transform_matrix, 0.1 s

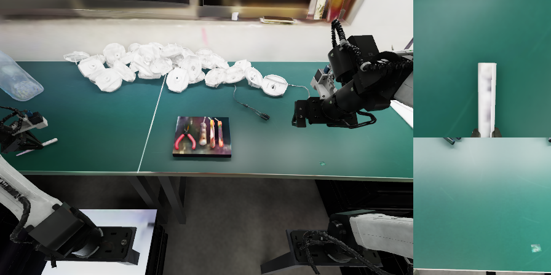R 276 -279 170, 42 0 -91, 0 -100 0, 93. L 302 619 14, 24 -34 -91, -82 -58 0, 8. Camera -88 3 547, 63 2 -78, 2 -100 -1
right matrix: 0.906 -0.004 0.424 0.276 -0.005 -1.000 0.001 -0.279 0.424 -0.003 -0.906 0.170; gripper: 0.093
left matrix: 0.523 -0.817 0.243 0.302 -0.744 -0.576 -0.338 0.619 0.416 -0.004 -0.909 0.014; gripper: 0.008

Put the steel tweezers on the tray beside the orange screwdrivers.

right matrix: 0.906 -0.005 0.423 0.276 -0.006 -1.000 0.000 -0.279 0.423 -0.003 -0.906 0.170; gripper: 0.094
left matrix: 0.527 -0.814 0.243 0.301 -0.739 -0.581 -0.341 0.620 0.419 0.000 -0.908 0.015; gripper: 0.000
